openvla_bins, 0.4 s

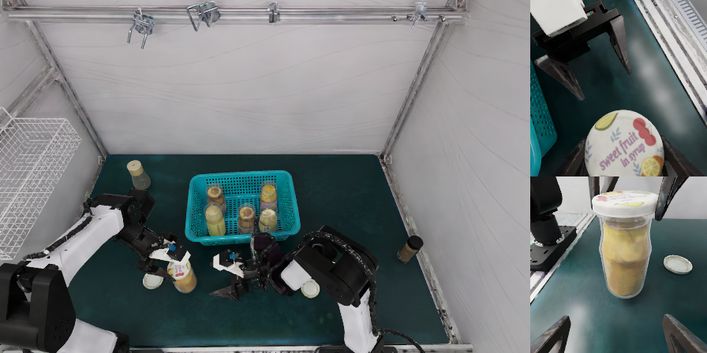R -142 286 833, -96 26 13, -11 -75 66, 82. L -228 238 777, 58 67 47, -37 73 -58, 58. Camera 895, 1 -65 -76

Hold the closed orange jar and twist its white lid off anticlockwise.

99 133 127 120 101 125 228 125 138 137 125 126 132 104
